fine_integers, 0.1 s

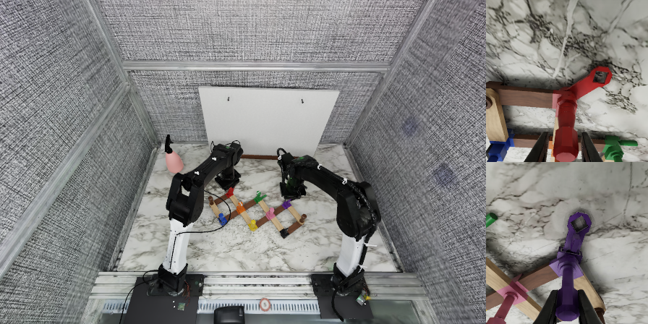R 328 -151 76, 0 0 -100, 5 -100 0, 19. L 382 122 77, -2 -2 -100, 64 -77 0, 32. Camera -124 59 886, 64 0 -77, 0 -100 0
32774,-15134,7599,-31403,-719,10,1937,38221,12163,7703,29467,10582,-346,3185

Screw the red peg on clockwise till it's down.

32745,-15128,7577,-31394,-720,23,0,38496,12198,7743,29423,10642,-47,3175
